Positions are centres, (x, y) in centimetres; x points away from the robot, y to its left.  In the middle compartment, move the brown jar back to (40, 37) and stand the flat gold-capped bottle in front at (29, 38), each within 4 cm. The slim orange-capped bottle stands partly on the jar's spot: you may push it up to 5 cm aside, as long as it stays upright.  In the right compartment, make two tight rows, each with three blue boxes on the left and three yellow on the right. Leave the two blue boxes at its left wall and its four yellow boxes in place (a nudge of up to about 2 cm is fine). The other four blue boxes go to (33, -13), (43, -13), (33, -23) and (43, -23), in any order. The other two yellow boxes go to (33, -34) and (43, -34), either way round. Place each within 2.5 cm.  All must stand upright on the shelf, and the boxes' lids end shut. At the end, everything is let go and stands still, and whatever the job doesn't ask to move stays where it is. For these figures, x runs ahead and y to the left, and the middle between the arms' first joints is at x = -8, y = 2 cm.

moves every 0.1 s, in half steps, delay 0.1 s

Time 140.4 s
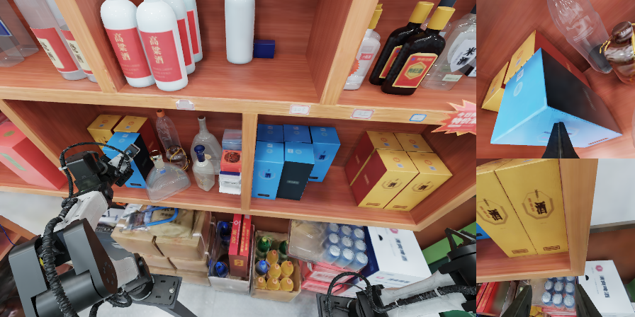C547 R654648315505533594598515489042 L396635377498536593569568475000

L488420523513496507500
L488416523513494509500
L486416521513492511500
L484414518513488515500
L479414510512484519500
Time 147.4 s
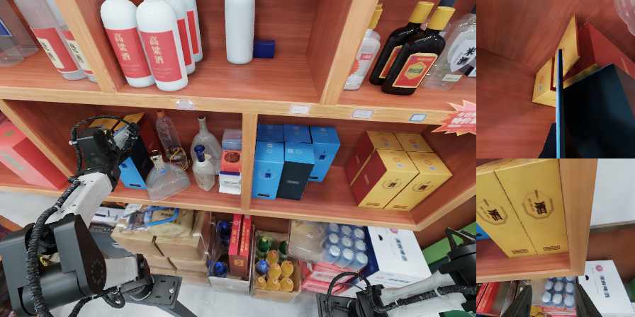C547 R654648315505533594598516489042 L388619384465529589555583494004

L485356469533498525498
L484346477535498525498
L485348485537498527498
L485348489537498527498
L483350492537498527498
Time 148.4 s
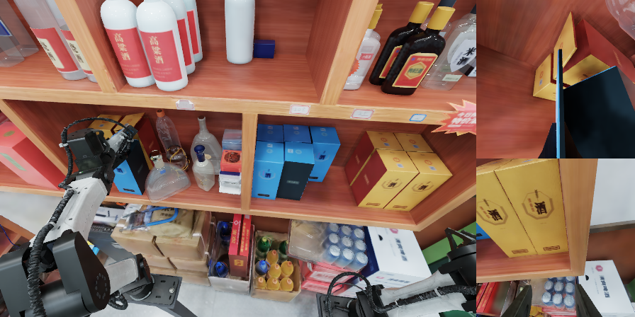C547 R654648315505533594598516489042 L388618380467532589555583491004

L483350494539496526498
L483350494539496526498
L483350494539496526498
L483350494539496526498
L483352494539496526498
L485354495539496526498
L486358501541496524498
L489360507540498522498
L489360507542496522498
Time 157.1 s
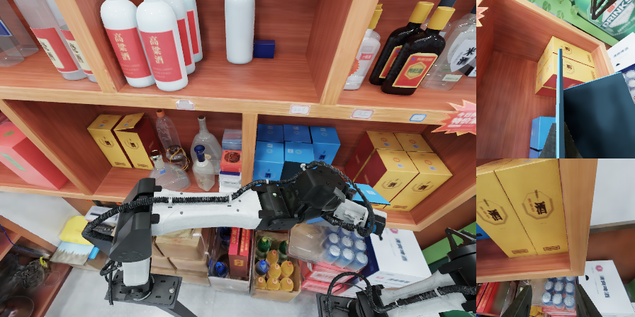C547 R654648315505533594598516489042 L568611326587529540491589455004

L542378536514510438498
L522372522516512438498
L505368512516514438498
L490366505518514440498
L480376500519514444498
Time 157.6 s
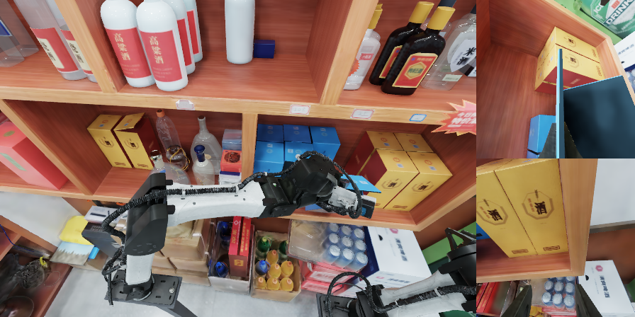C547 R654648315505533594598516489042 L569613335588526540494589454004

L469382493517516448498
L459372494517516448498
L467362489517514448498
L479362486519512448498
L490390483516510456498
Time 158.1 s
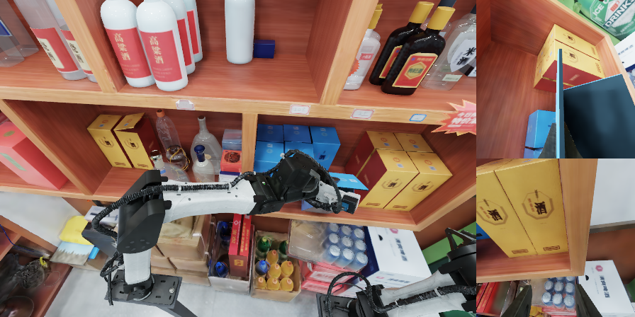C547 R654648315505533594598516489042 L565616337590526536493588454004

L490416485512508463498
L488442485509506469498
L487468487506504477498
L492484505504504483498
L498500522503504490498
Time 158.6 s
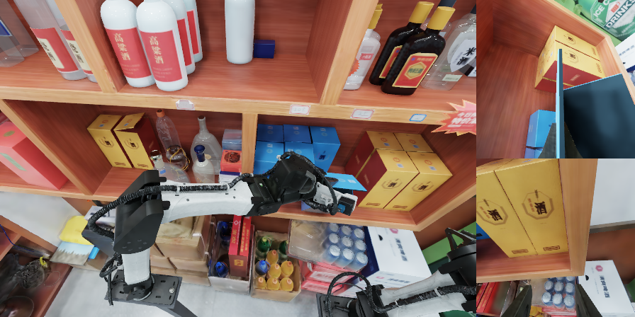C547 R654648315505533594598516489042 L564617337590524536494589455004

L500516536502504496498
L503532548500502500498
L506548558501500506498
L511566567499496510498
L513580571497496512498
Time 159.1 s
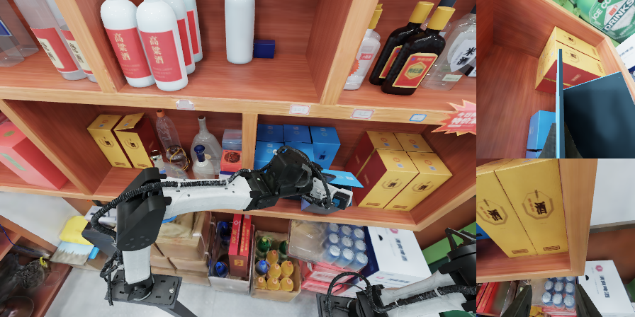C547 R654648315505533594598516489042 L564617342591524533493590456004

L513592567495496515498
L509590551495498515498
L508598545493498515498
L508606539492500517498
L510612541490500517498
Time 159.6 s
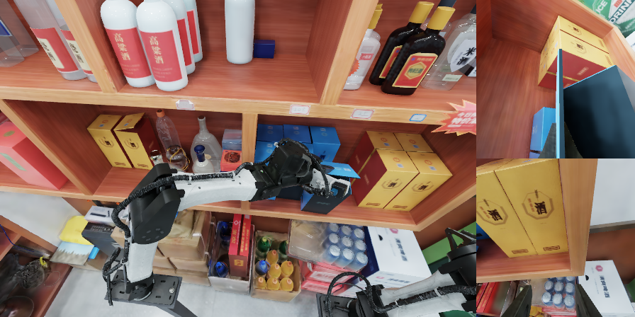C547 R654648315505533594598516489042 L565618350591523535493590458004

L507610531490500517498
L507614525488500517498
L506616522488502519498
L506620522488502519497
L506622520486502519497
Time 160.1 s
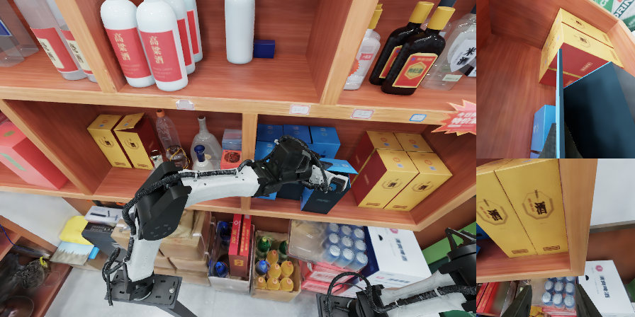C547 R654648315505533594598516489042 L566620355591523536493591459004

L508624517486502519497
L508626517486502521497
L508628515484502522497
L505624508484502522497
L504622502484504522497
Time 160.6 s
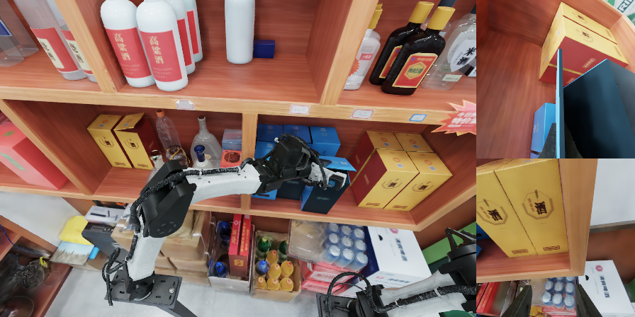C547 R654648315505533594598516489042 L567621358590523536493591460004

L504622500484504522497
L504622500484504522497
L504622498484504522497
L504622500484504522497
L504622500484504522497
L504622498484504522497
L504622498484504522497
L504622498484504522497
L504622498484504522497
L504622498484504522497
L504618496484504522497
L501612490482504522497
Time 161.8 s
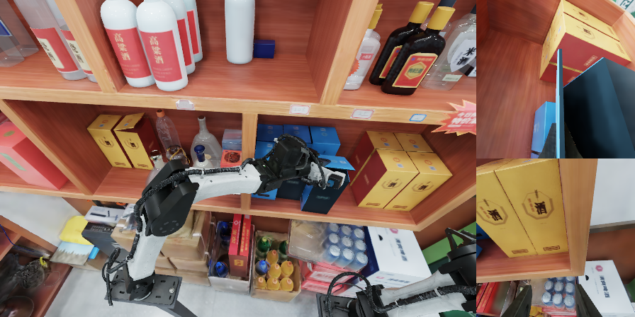C547 R654648315505533594598516489042 L567622360590522537494592462004

L500606482478504522497
L500604478476504522497
L498604478476504522497
L498604478476504522497
L500604478476504522497
L500604478476504522497
L500604478476504522497
L498604478476504522497
L498604478476504522497
L498602480476502522497
L496602480476502522497
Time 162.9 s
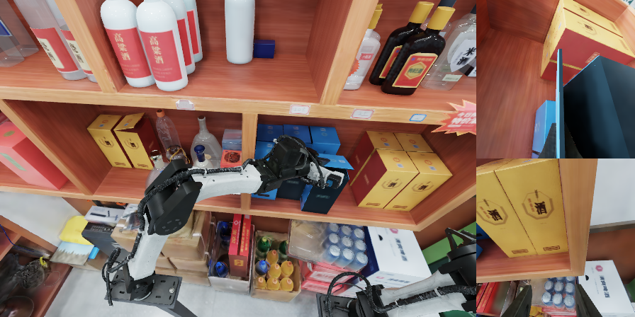C547 R654648315505533594598516489042 L568623361590521538494593463004

L496600480476502522497
L497578486482502518497
L497552490487502511497
L498530496493500507497
L500506498500500502497
L502508496498502502515
L502508496498502502515
L501510494498502502511
L501514494
L499516494496500504500
L499518494494500505500
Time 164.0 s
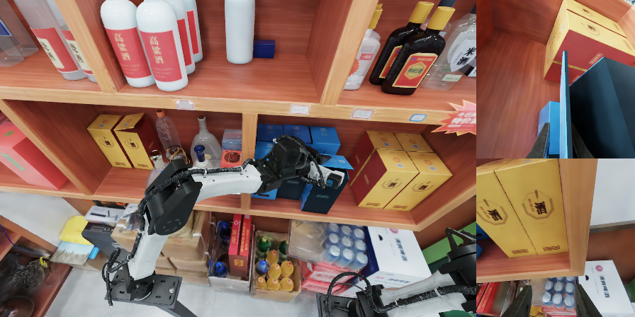C547 R654648315505533594598516489042 L568621361591518538496594465018

L481516486495500507500
L459512476495502507500
R459478512502496484500 L437508468495502507500
R416456526503492468500 L420492462494500505500
R381438536504490455491 L405478457488498499500
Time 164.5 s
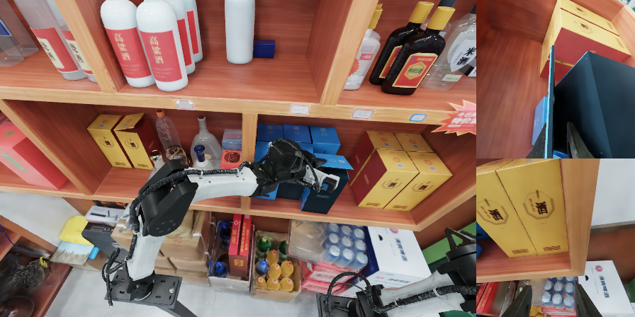C547 R651647315506533594598513489042 L563624359590521538494593464018

R374424544505488445491 L399476450480494496500
R384430543503490445489 L386480441459486492492
R391442541501492450494 L375486436443478488492
R393446541499496452490 L357494438434470486493
R393446541499500452493 L345512439429464489500
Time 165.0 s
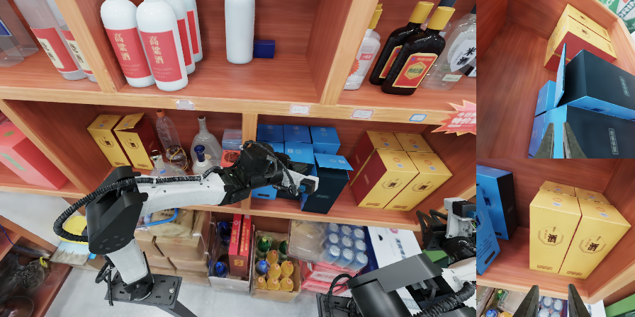C547 R621630324505525597597474502025 L540614349589519541505586450006

R403452536500504454491 L327530455433456492494
R419456530500510458495 L314546470439450494500
R444468526499518466494 L306556489450446499500
R460478522495522472500 L300562507458442502500
R476478518495526474494 L299566520464440505500
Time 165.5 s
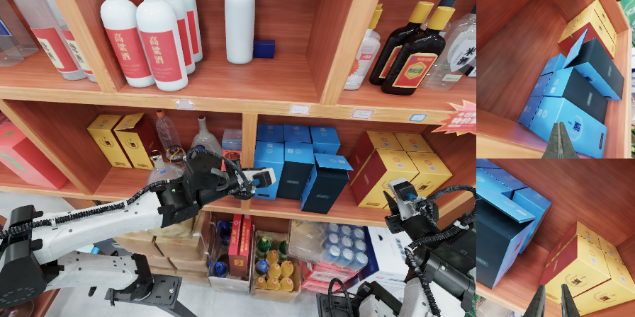C547 R594619332498521598583446513014 L506608343578518559533569436000

R483468514499528472500 L301572521469442509500
R487452511505530469500 L304576527471444511500
R487442511509530467500 L308578529471446513500
R487438511511530465500 L316582528471448513500
R487434515510530463500 L329582523471456511500
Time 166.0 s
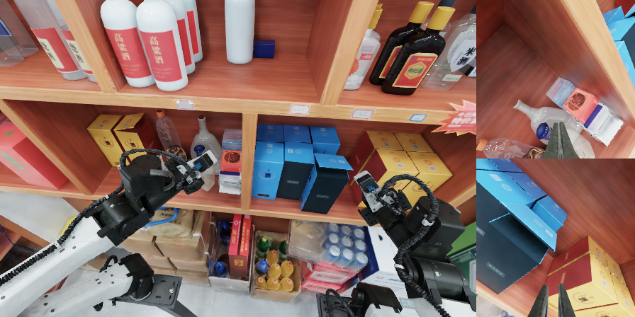C547 R580615335499524597573433517010 L465606353547516587561565455000

R485436536510530463490 L349582517471464509500
R483436554511530465490 L365578513471470507500
R500442584514526475500 L376574510472476503500
R512438607521522486500 L379566512476476500500
R521434612526518495500 L383558513478478498500
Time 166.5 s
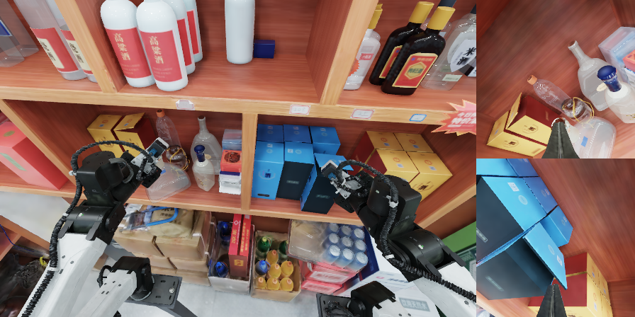C547 R570615345504531595558422523000 L431608359516519597572565475000

R513428609530510501500 L391554521479480494500
R505422574532506503500 L441544512483494494500
R504416540535502505500 L488522503491506495500
R501444512527504509500 L520506496498512496500
R502476500519506514500 L522500494500510496500
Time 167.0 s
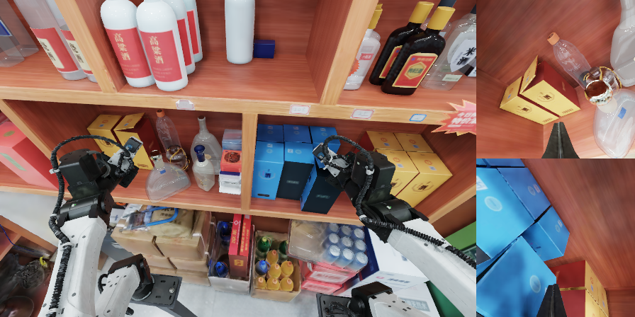C547 R571615360509530595557420520000 L412615363501528596576563481000

R503512492512508519500 L520504494498508496500
R502542484504510524500 L515506492498508496500
R502562480495512529500 L515506492498506496500
R502562482489514533500 L515508492496506496500
R501560488493512527500 L517508492496506496500
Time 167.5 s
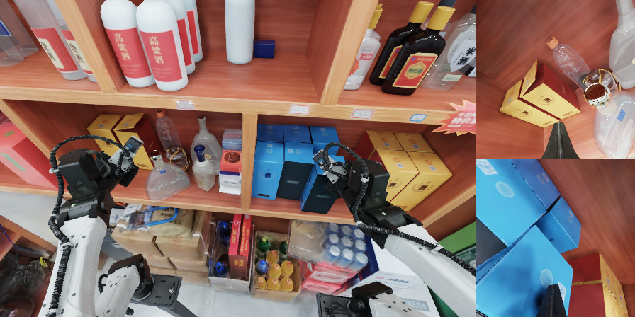C547 R572624358509535593564426521000 L412615363501528596575563481000

R501568490494510521500 L513510493496506496500
R501590490493508513500 L513510493496506496500
R499612490489506507500 L513510493495506494500
R501608488484504502500 L515512492495506494500
R501608486476504498500 L515512492495506494500
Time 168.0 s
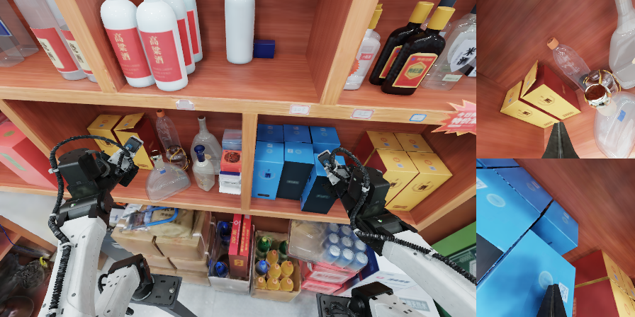C547 R572624358509524597574433510000 L412614363502527596575563481000

R500580476469506507500 L515512492495506494500
R501550468468510517500 L515512492495506494500
R496536436469514535514 L515512492495506494500
R493526406473520549510 L515512492495506494500
R494550392480526560522 L513512493496504496500
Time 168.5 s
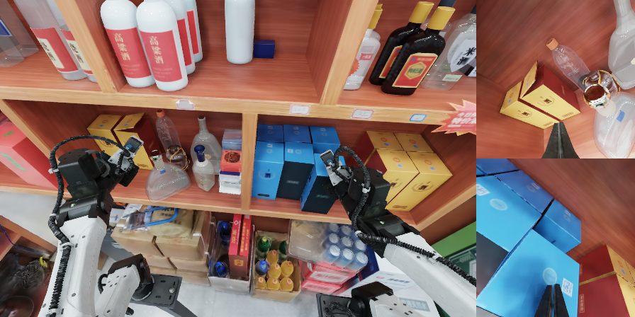C547 R569625352505532595583446513012 L413614363503527596575563480000

R504572399484534566514 L509512493496502496500
R518606438488540565519 L507514493494502497500
R525632471488544563512 L506516495494502497500
R526626495494542559515 L506516495494502497500
R521602508504540558510 L506518495494500497500
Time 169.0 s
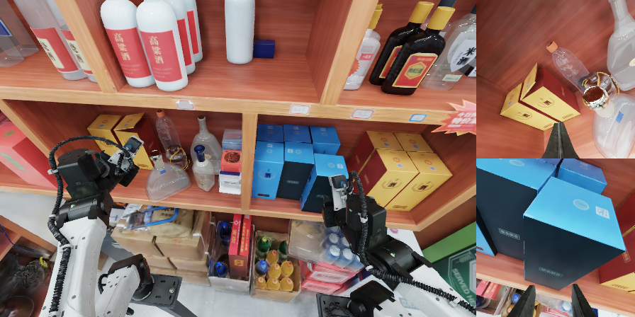C547 R568646338504548588598481506040 L413613363504526596575563480000

R514542517516532543505 L504518496494500497500
R510492521523524530500 L504518496494500497500
R506464523526518520500 L504518496494500497500
R510464517521514514500 L504518496494500497500
R511472513519512508500 L504518496494500497500
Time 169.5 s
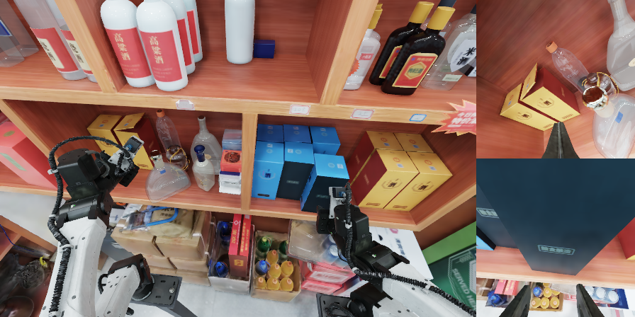C547 R568655339505550586600496496045 L413613363504526596575563480000

R511476511517512504500 L504518496494500497500
R511476511517510504500 L504518496492500497500
R511478511515510505500 L504518498494500497500
R513478509514510503500 L502514498494500497500
R513480509514510503500 L500512500
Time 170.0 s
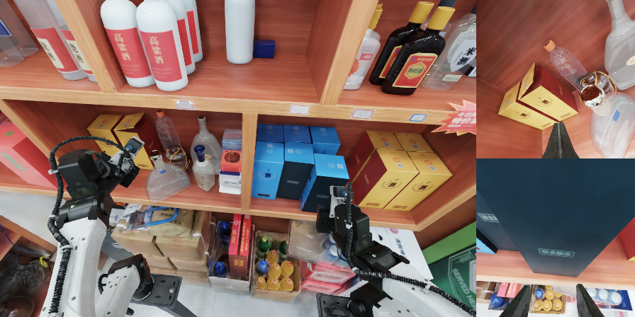C547 R568655339505549587600497495045 L414614362504527596575563479000

R513480509514510503500 L500510500
R513480509514510503500 L500508500
R513480509514510503500 L500508500
R513480509514510503500 L500508500
R513482509512510503500 L500508500
